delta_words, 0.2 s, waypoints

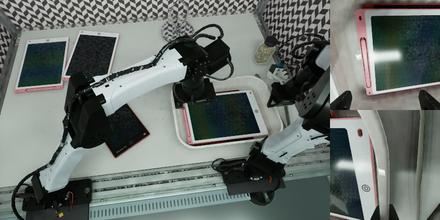R 373 642 358, -22 98 -1, 97 22 12, 7. L 98 586 328, 17 98 4, 98 -17 12, 75. Camera 704, 0 89 46, 100 0 0

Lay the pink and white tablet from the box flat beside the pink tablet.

R left 4 down 9 near 16 tipnear 4 tipleft 1 close 7 L right 7 down 46 near 7 tipnear 2 tipleft 5 open 5
